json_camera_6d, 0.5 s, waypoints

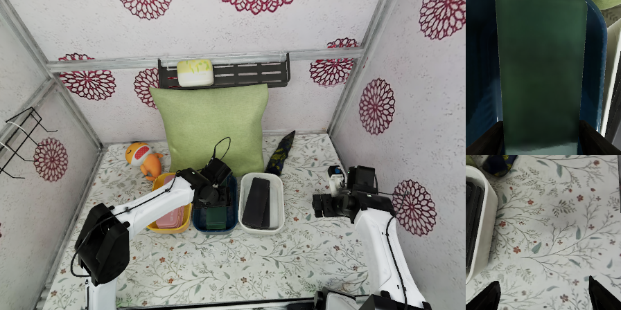R 308 159 742, -1 19 98, 100 -6 3, 85. L -61 168 830, 14 37 92, 99 -11 -11, 71. Camera 832, -3 -65 -76
{"right": {"position": [0.308, 0.159, 0.742], "rotation": [-0.061, -0.981, 0.186, 0.998, -0.057, 0.026], "gripper": 0.085}, "left": {"position": [-0.061, 0.168, 0.830], "rotation": [-0.058, -0.921, 0.386, 0.988, -0.108, -0.109], "gripper": 0.071}}

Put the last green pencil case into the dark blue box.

{"right": {"position": [0.308, 0.159, 0.742], "rotation": [-0.061, -0.980, 0.187, 0.998, -0.058, 0.026], "gripper": 0.086}, "left": {"position": [-0.066, 0.179, 0.836], "rotation": [-0.044, -0.908, 0.418, 0.994, -0.081, -0.071], "gripper": 0.086}}
